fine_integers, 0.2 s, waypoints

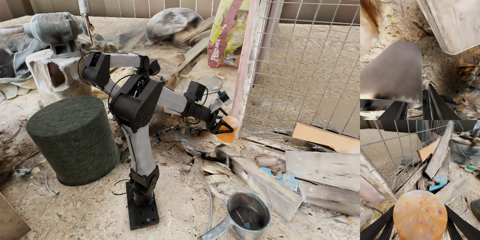R 374 -91 180, 87 -29 -39, -30 -95 4, 88. L 112 320 84, 9 7 -99, 38 -93 -3, 36. Camera 1 -685 695, 22 77 -59, 96 -28 0
37429,-9069,17973,24457,-3334,15986,8773,11209,32006,8439,-30337,-5925,-1590,3614

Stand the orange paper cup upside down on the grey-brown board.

38490,-4764,18208,25229,-2275,16453,8526,11209,32006,8439,-30335,-5938,-1591,3564
